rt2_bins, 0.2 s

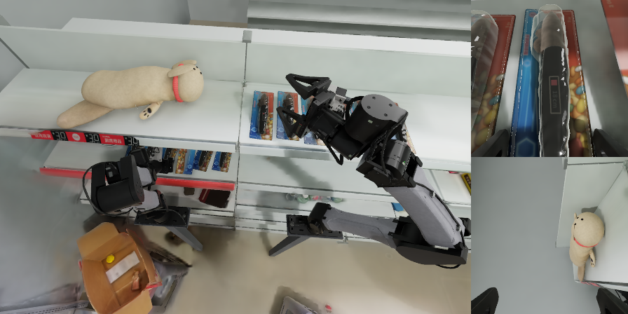R 176 -94 504, 72 69 0, -3 3 -100, 91. L 259 354 15, 76 -6 -64, -7 -100 0, 76. Camera -195 4 842, 51 3 -86, 7 -100 1

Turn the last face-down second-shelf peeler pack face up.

0 128 128 128 128 128 128 0 126 127 135 126 123 128 44
